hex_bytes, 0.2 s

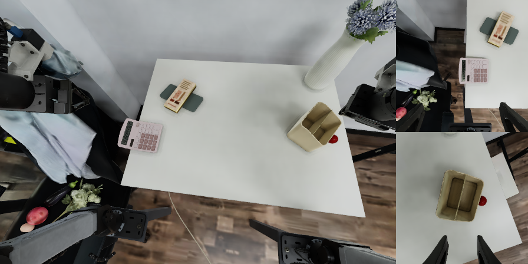R 361 393 202, 14 94 30, 87 3 -50, 36. L -322 303 216, 5 90 44, 100 -1 -10, 93. Camera 614, -6 92 39, 100 6 0

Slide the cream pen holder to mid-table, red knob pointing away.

7D479590E77B7FF8D99DA800800800800800800000
